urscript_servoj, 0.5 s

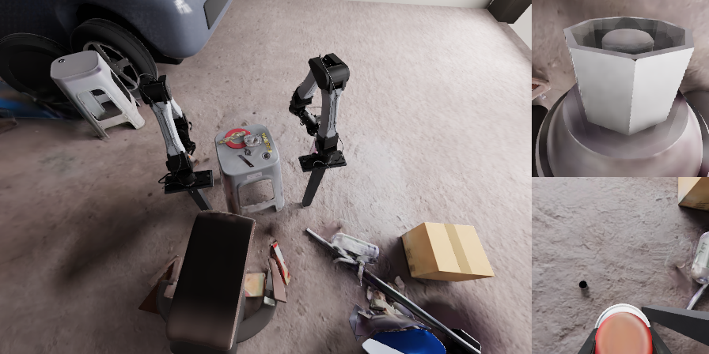R joints 13 106 41 -50 33 118, 178 -362 -4, -22 -61 -76, -97 18 14, 36. L joints 6 131 54 -28 -13 -52, 244 372 -123, -27 20 -94, 78 -53 -33, 58. Camera -519 50 820, 51 -9 -86, -18 -98 -1
servoj([0.2286, 1.8454, 0.7235, -0.8761, 0.5734, 2.0513]) # right
rq_move(159) # right
servoj([0.0984, 2.2844, 0.9503, -0.4915, -0.2251, -0.9037]) # left
rq_move(98) # left

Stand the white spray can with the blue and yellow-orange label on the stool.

servoj([0.0535, 1.9713, 0.6510, -0.7402, 0.5398, 2.0615]) # right
rq_move(255) # right
servoj([-0.0915, 2.0380, 0.9351, -0.6829, -0.3477, -1.0504]) # left
rq_move(206) # left
